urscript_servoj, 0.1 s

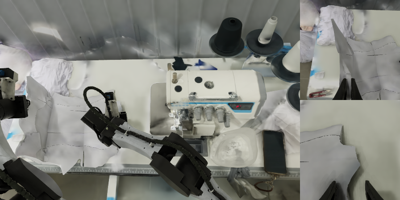R joints 57 143 114 -28 34 40, 396 215 38, 70 7 -71, 12 -99 2, 46. L joints 45 98 92 -54 24 35, 348 475 229, 61 3 -79, 5 -100 1, 9. Camera -7 -1 866, 50 9 -86, 4 -100 -8
servoj([1.0028, 2.5007, 1.9844, -0.4946, 0.5853, 0.6966]) # right
rq_move(128) # right
servoj([0.7788, 1.7044, 1.5995, -0.9388, 0.4261, 0.6094]) # left
rq_move(230) # left

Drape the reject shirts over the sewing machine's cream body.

servoj([1.0027, 2.5002, 1.9685, -0.4902, 0.5632, 0.6923]) # right
rq_move(129) # right
servoj([0.7778, 1.7045, 1.5940, -0.9394, 0.4234, 0.6072]) # left
rq_move(255) # left
